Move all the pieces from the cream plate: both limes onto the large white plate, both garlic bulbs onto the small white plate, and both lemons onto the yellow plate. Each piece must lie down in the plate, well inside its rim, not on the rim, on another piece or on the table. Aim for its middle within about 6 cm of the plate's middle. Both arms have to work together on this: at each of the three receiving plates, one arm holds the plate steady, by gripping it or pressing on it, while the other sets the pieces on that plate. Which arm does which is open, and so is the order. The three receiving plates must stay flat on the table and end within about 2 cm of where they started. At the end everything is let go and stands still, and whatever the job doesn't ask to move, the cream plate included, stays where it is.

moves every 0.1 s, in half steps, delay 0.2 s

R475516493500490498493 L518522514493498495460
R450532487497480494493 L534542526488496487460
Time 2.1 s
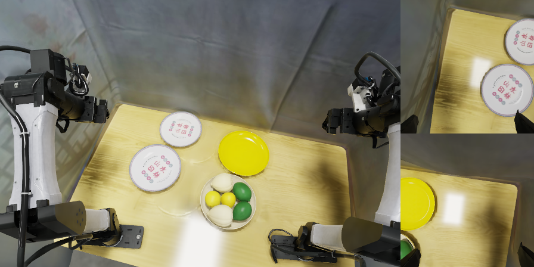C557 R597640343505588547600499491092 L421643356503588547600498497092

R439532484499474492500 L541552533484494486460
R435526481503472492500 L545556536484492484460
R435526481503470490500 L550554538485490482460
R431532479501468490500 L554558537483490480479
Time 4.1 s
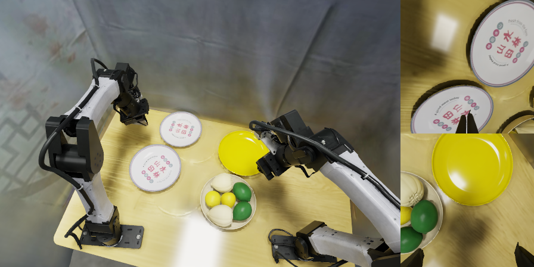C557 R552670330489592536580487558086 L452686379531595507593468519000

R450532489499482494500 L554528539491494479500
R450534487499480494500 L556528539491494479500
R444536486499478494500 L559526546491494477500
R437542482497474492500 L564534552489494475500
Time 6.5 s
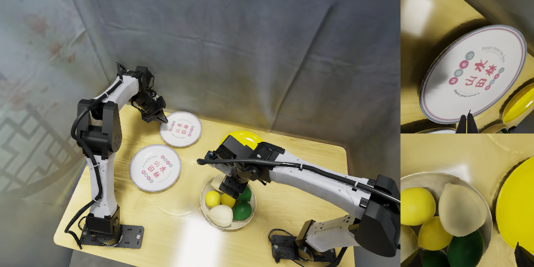C557 R526688323487596526549484586086 L468700391550587498583453531000

R496496503
R496496503
R496496503
R498496502
R498496502
R498496502
R498496502
R498496502
R498496500
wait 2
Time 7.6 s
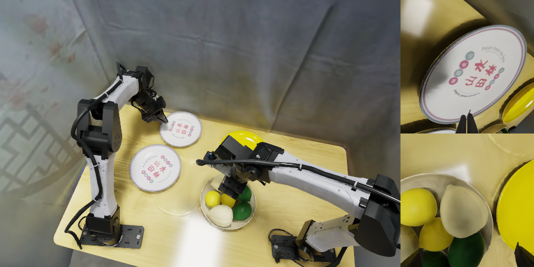C557 R525688323486595526548483586086 L468700391550587498583453531000

hold
R499508506492488503500 L506524497500500502504
R498514512485476506500 L512548496
R496524515477466509500 L508566485
R493530511473460510500 L501572478488500504500
R484548502479468509500 L495568480488498504500
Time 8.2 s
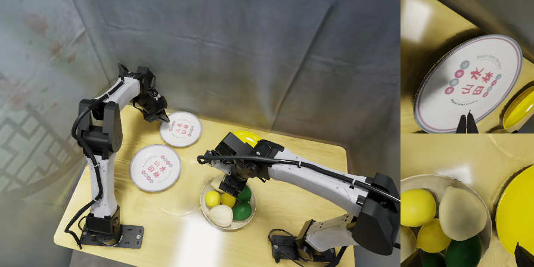C557 R525689325484596522543487589086 L470703393551586501583451528000

R478562499487478508500 L494564483490498503500
R485564492490488503500 L493554481490498503500
R504566481488494498500 L493548481490498503500
R511556480489496495500 L494538483490498503500
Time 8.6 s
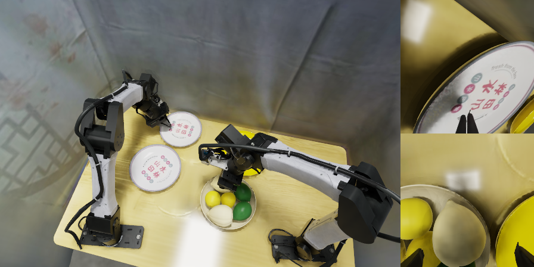C557 R521695329475596514531494595086 L470710393551586501583451528000

R512544482489498495500 L494530483490498503500
R514536482489500495500 L494524485490498503500
R514532482491500495500 L494524485492498503500
R514528482492500497500 L494522485492498503500
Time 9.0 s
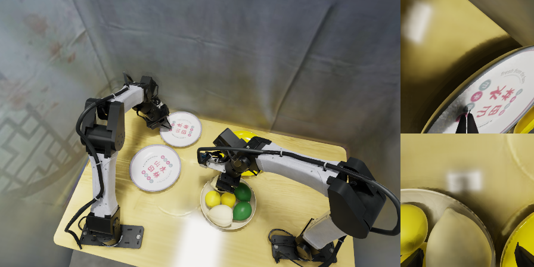C557 R520700329475596513530495595086 L470713393550586500583452529000

R516526484491500495500 L494522483492498503500
R516524484491500495500 L494520485492500503500
R516524484491500495500 L494520485492500503500
R516524484491500495494 L494520485492500503500
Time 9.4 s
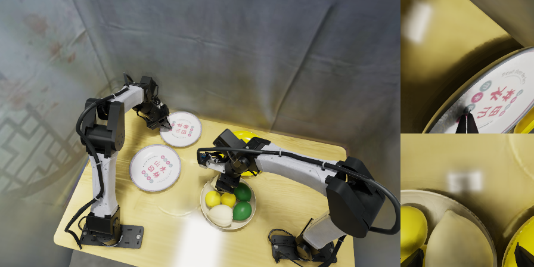C557 R520700329475596513530495595086 L470713393550586501583452529000

R514520486494500497494 L494520485492500503500
R509512491496500499488 L494520485492500503500
R503504495498500500488 L492520487492500503500
R500500500498500500488 L492520487492500503500
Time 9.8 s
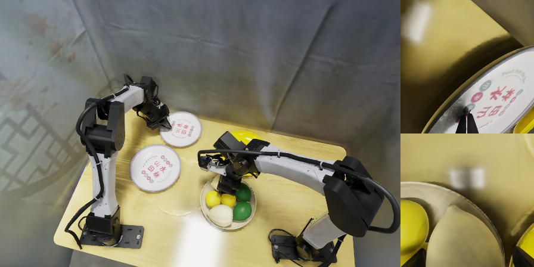C557 R521703327477597510529497596078 L470713393551586500582451529000

R500498502500500500488 L492520487493500505500
R500498502500500500488 L492518489494500503500
R500498502500500500488 L495518491494500503500
R500498502500500500488 L495518491494500503500
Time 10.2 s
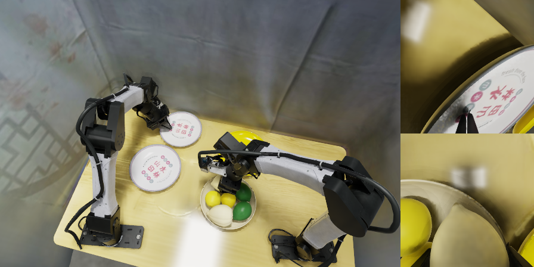C557 R521703326476597509529499596066 L470713392551586500582451529000

R500498502500500500494 L493518491495500505500
R500498502500502500494 L493518491495500505500
R495486505500502500494 L493518491495500505500
R491472505500502500504 L493518491495500505500
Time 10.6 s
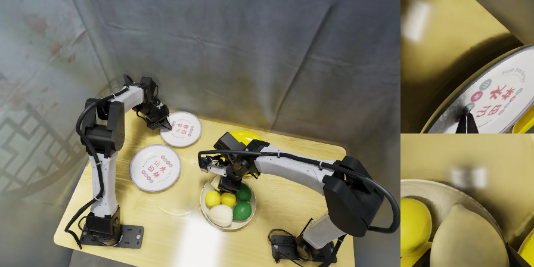C557 R521703326476597508529499596065 L470713392552586500582451530000

R487456510 L493518491495500505500
R482446515505502503500 L493518491495500505500
R484446512507500505500 L493518491495500505500
R486450512507502505500 L493518491495500505500
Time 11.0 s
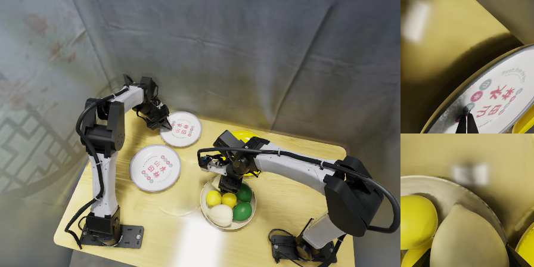C557 R522701326479598506529500596065 L470713392552586500582451530000

R487456510507502505500 L493518491495500505500
R487456510507502505500 L493518491495500505500
R487458510507502505500 L495518491495500505500
R487458510507502505500 L493518491495500505500
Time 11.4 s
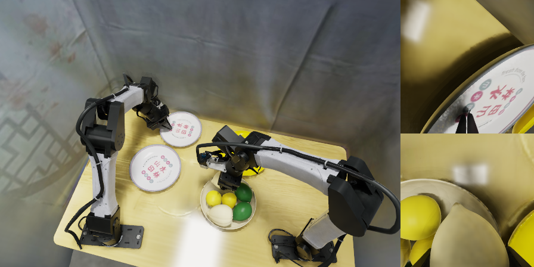C557 R521697326479598506529500596065 L470713392552586500582451530000

R489458510507502507500 L493518491495500505500
R489458508507502507500 L493518491495500505500
R489462508507500507500 L493518491495500505500
R489464508507500507500 L493518491495500505500
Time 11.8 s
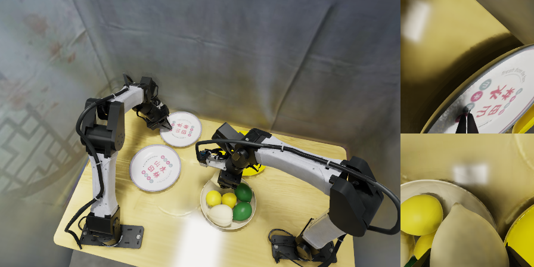C557 R521694326479598505529501596065 L470713392552586500582451530000

R489468508507502507500 L493518491495500505500
R491470505507502507500 L493518491497500505500
R491472505507502507500 L493518491495500505500
R491472507507502507500 L492518489495500505500
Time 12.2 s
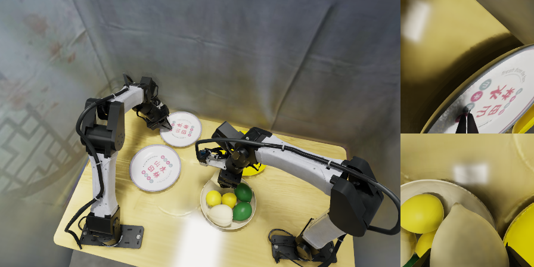C557 R521693327480598505529501596065 L470713392552586500582451530000

R491474505507502505500 L493518491495500505500
R493480505505502503500 L493518491495500505500
R498492502 L493518491497500505500
L493518491497500505500
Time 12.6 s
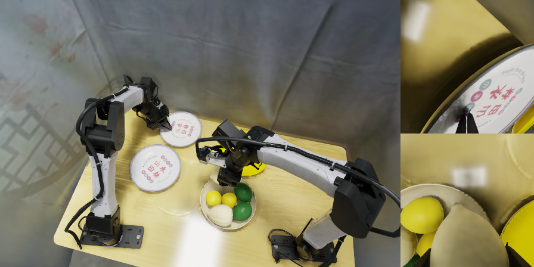C557 R520691327477597508529499596065 L470713392552585500582450530000

L492518489495500505500
L492518489495500507500
L493518491495500507500
R490502528503500504500 L493518491495500507500
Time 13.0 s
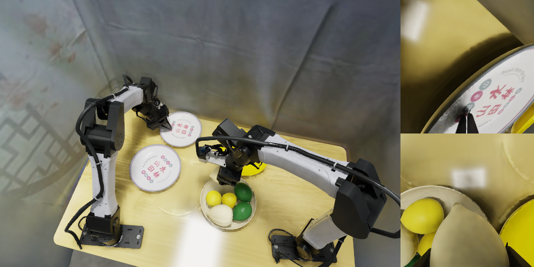C557 R520689328477597508530499595065 L471713392553585500581450530000

R477506554505502509500 L493518491495500507500
R469508569506502511500 L493518493495500507500
R470522575501502510500 L493518493497500506500
R468526575497500510500 L493518493497500506500
R462524578498498512500 L493518491495500507500
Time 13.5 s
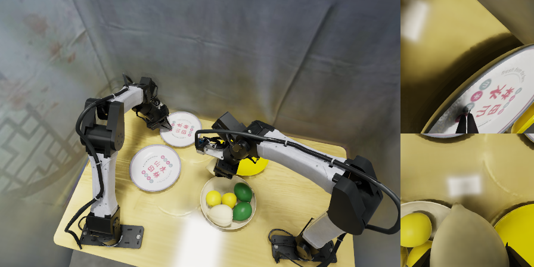C557 R516688336472595514533496594065 L471713392553585500581450530000

R460522580500498514500 L492518489495500507500
R460524578500498514500 L493518491495500507500
R462526578500498514500 L493518491495500507500
R462526578498498514500 L493518493497500506500
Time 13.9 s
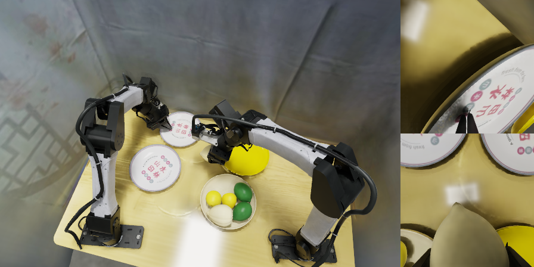C557 R511689349466592518536495593065 L471713392553585500581450530000

R460528580498498514500 L493518493497500506500
R460528580498498514500 L493518491495500507500
R460528580500498516500 L492518489495500507500
R462530580500498516500 L493518491495500507500
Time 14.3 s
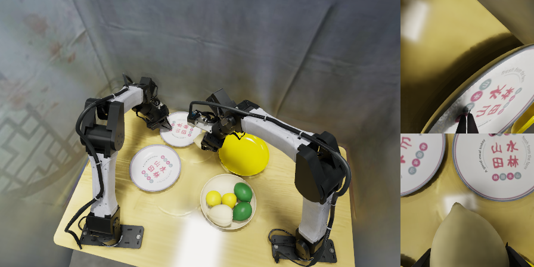C557 R505690363460589521538495592065 L471713392553585500581450530000

R462530578500498514500 L493518491495500507500
R462534578498498514500 L493518493497500506500
R462538580498498516500 L493518493497500506500
R464542580498498516500 L493518491495500507500
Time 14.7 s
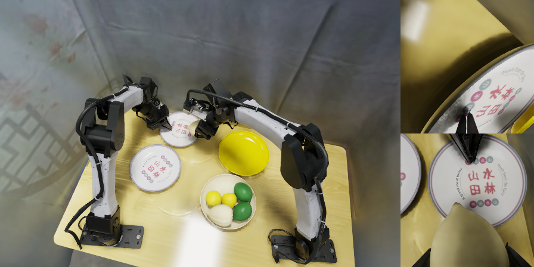C557 R500690375454585525540495591065 L471713392553585500581450530000

R466550573498500514500 L492518489495500507500
R468556561498500514500 L493518491495500507500
R472558548496500513500 L493518491495500507500
R479556539493500509500 L493518493497500506500
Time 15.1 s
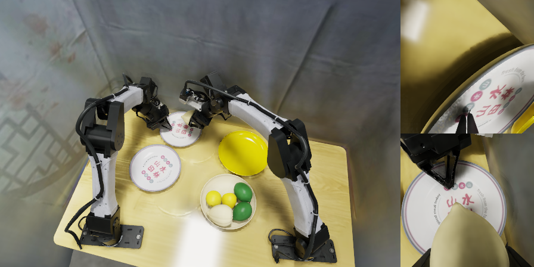C557 R493693389447580529542495591065 L471713392553585500581450530000

R486548530495500507500 L493518493497500506500
R491550519495500505500 L493518491495500507500
R492552513495498505500 L492518489495500507500
R493554511492498503500 L493518491495500507500
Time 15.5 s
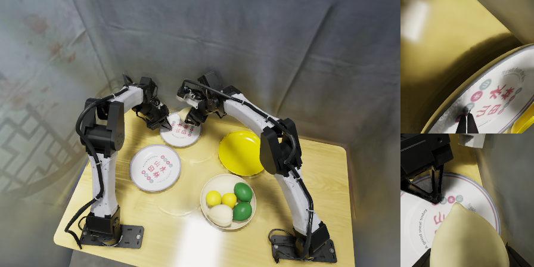C557 R489697395444578530542496591065 L471713392553585500581450530000

R495556509492498501500 L493518491495500507500
R495556509492498501500 L493518493497500506500
R495554507492498501500 L493518493497500506500
R495550507492498503500 L493518491495500507500
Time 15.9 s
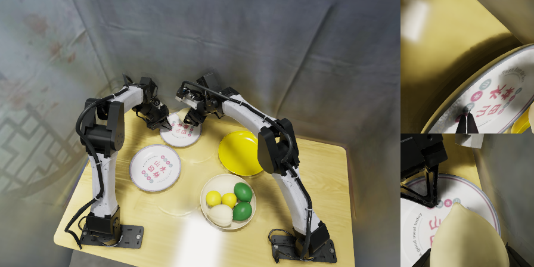C557 R488699397444577530542496591065 L471713392553585500581450530000

R497548505494498503500 L492518489495500507500
R498544502494498503500 L493518491495500507500
R500544500492498501514 L493518491495500507500
R503548495490498499514 L493518493497500506500
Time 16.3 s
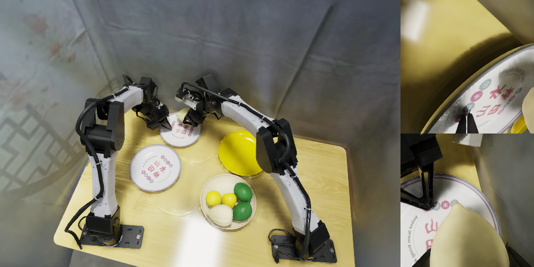C557 R487701398443577530542495591065 L471713392553585500581450530000

R504546497490498499509 L493518493497500506500
R504548497490500499500 L493518491495500507500
R504546497492500499500 L492518489495500507500
R504542497492500499500 L493518491495500507500
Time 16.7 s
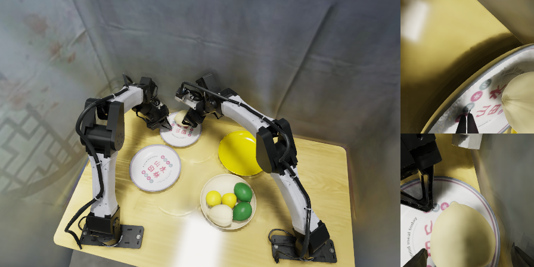C557 R487701398443576530542496591078 L471713392553585500581450530000

R504528499 L493518491495500507500
R504516499 L493518491495500507500
R502506500 L493518493495500507500
L493518493497500506500
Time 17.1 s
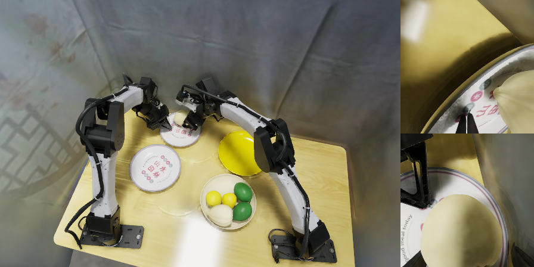C557 R487706398443578528542499591078 L471713392553585500581450530000

L493518493497500506500
L493518491495500507500
L492518489495500507500
L493518491495500507500
L493518491495500507500
L493518493497500506500
L493518493497500506500
L493518491495500507500
L492518489495500507500
L493518491495500507500
R498480500504500501500 L493518491495500507500
R498460502506500503500 L493518491495500507500
R496424503511500507500 L493518493497500506500
R495388505517500510500 L493518493497500506500
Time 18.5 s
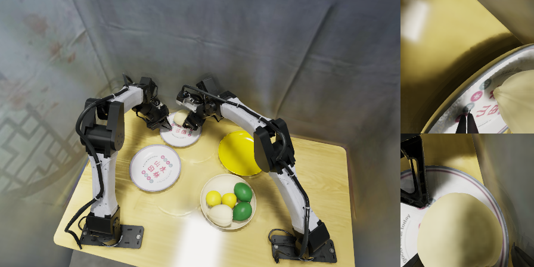C557 R488707398443577527542499591078 L471713392553585500581450530000

R507378481517496508500 L493518491495500507500
R520378453515492506500 L492518489495500507500
R528392436510490503500 L493518491495500507500
R526418428510486499507 L493518491495500507500
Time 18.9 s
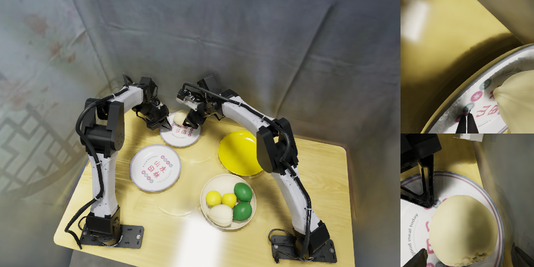C557 R489701396442576529542498591078 L471713392553585500581450530000

R528442422508484497507 L493518491495500507500
R527458416507484495500 L493518493497500506500
R515458435508486499500 L493518493497500506500
R509456434510484499500 L493518491495500507500
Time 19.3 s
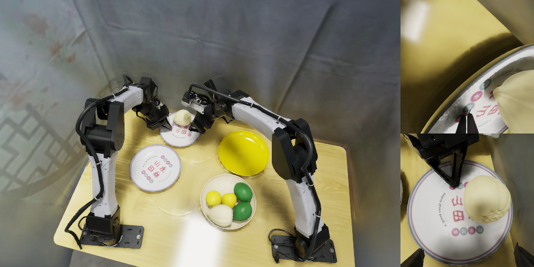C557 R495694384443578526539498592085 L471713392553585500581450530000

R510456426510482499500 L492518489495500507500
R514460411508480497500 L493518491495500507500
R507456432510484499500 L493518491495500507500
R509458432510484499500 L493518493497500506500
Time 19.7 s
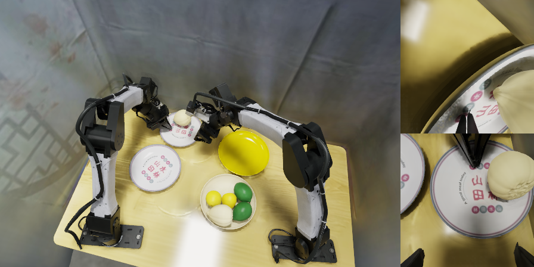C557 R500694375445580523535498594085 L471713392553585500581450530000

R514466425508484497500 L493518493497500506500
R520470412507482495500 L493518491495500507500
R513468432508484497500 L492518489495500507500
R515468431508484497500 L493518491495500507500
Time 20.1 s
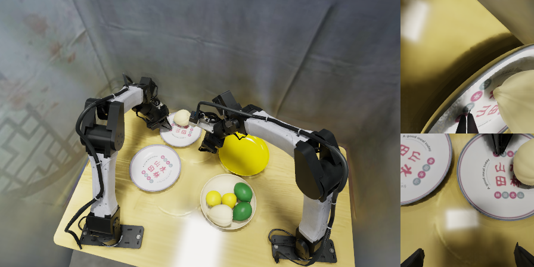C557 R504693362446582518529498596085 L471713392553585500581450530000

R520474427507484495500 L493518491495500507500
R526478412505482493500 L493518493495500507500
R517476431507486495500 L493518493497500506500
R519476433507486495500 L493518493497500506500
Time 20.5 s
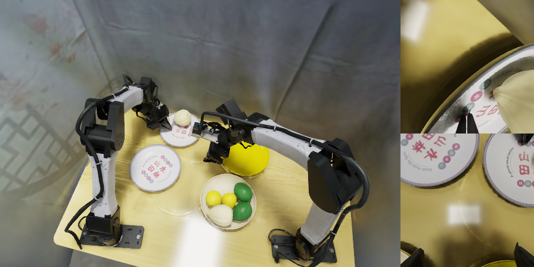C557 R507692352447583515524498597085 L471713392553585500581450530000

R522482428507486493500 L493518491495500507500
R529484415505484493500 L492518489495500507500
R522482436507486495500 L493518491495500507500
R524482436507486495500 L493518491495500507500
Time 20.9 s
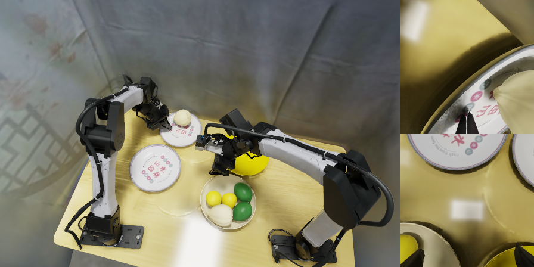C557 R511691339449585510517499599085 L471713392553585500581450530000

R527488430507486493500 L493518493497500506500
R531488415505484491500 L493518493497500506500
R522486436507488493500 L493518491495500507500
R522488438507488495500 L492518489495500507500
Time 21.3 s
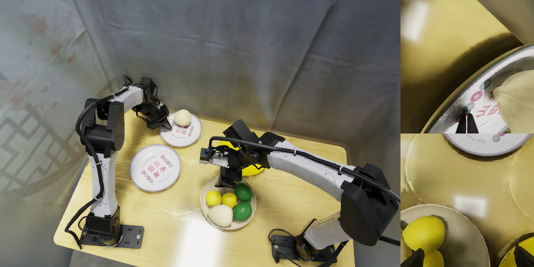C557 R515691329450586506512500599085 L471713392553585500581450530000

R529492431505488493500 L493518491495500507500
R534494421505486491500 L493518491495500507500
R524490440505490493500 L493518493497500506500
R521492449505492495500 L493518491495500507500
